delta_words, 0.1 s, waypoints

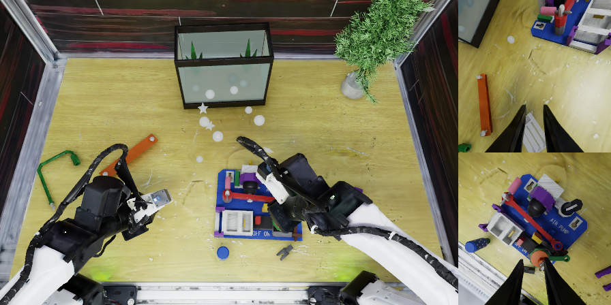R 122 745 198, -27 94 22, 78 8 62, 31. L -182 773 209, 42 78 46, 43 28 -86, 25. Camera 857, 1 91 42, 100 -1 0

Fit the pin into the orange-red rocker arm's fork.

R left 44 up 34 away 33 tipaway 1 cw 4 tipleft 12 close 1 L left 48 down 14 near 11 tipnear 5 ccw 12 tipleft 1 open 1
